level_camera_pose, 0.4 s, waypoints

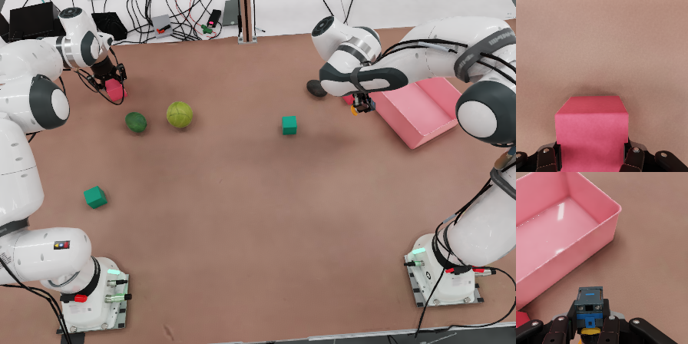R 341 944 720, 54 84 -9, -18 0 -98, 29. L -587 1078 913, 0 100 0, 89 0 46, 57. Camera 1115, -2 89 45, 100 2 0
R585736430554584491482500402029 L353769478500600500589500546057

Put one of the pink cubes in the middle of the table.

R554742421581555518521500402000 L353770478499600499589501545017
